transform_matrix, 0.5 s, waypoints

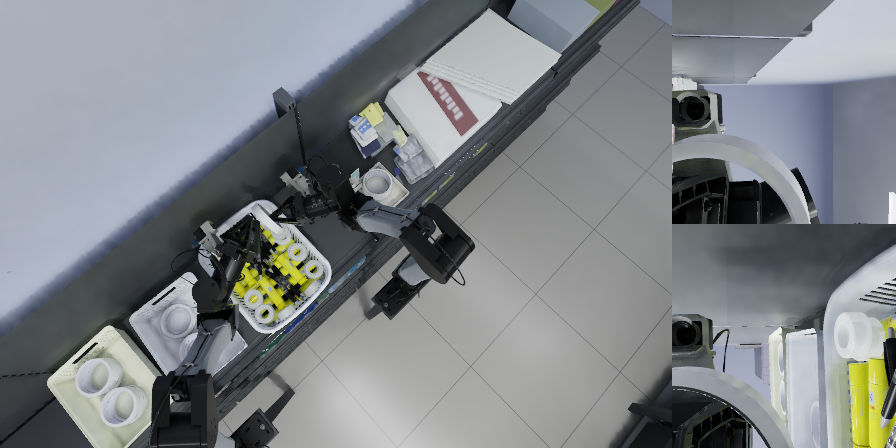R 348 -145 181, 49 85 -20, -3 -21 -98, 9. L 352 -90 246, 38 -91 17, 0 18 98, 52. Camera 23 -47 1083, 22 -21 -95, -68 -73 0
right matrix: 0.873 -0.033 0.486 0.348 -0.481 -0.211 0.851 -0.145 0.075 -0.977 -0.200 0.181; gripper: 0.009
left matrix: 0.927 -0.002 0.375 0.352 0.370 0.179 -0.912 -0.090 -0.065 0.984 0.167 0.246; gripper: 0.052

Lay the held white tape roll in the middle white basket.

right matrix: 0.866 -0.030 0.499 0.351 -0.494 -0.206 0.845 -0.146 0.077 -0.978 -0.194 0.185; gripper: 0.000
left matrix: 0.918 0.013 0.396 0.355 0.385 0.206 -0.899 -0.110 -0.093 0.978 0.184 0.258
